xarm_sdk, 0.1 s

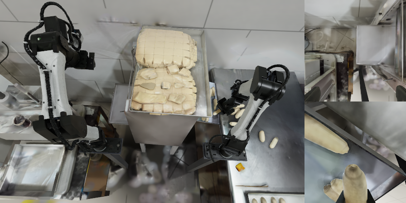R 276 -356 65, 0 27 -96, -82 -55 -16, 21. L 273 363 487, 45 2 -89, 1 -100 -2, 94. Camera -183 43 1047, 46 2 -89, 5 -100 0
right.set_servo_cartesian([276.2, -356.1, 65.2, -170.8, 12.5, -54.0])
right.set_gripper_position(189)
left.set_servo_cartesian([272.9, 362.8, 487.0, -179.0, -26.8, 0.4])
left.set_gripper_position(850)

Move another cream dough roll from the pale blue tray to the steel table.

right.set_servo_cartesian([276.7, -363.9, 65.9, -171.1, 12.2, -53.5])
right.set_gripper_position(175)
left.set_servo_cartesian([272.8, 362.7, 487.2, -179.0, -26.9, 0.4])
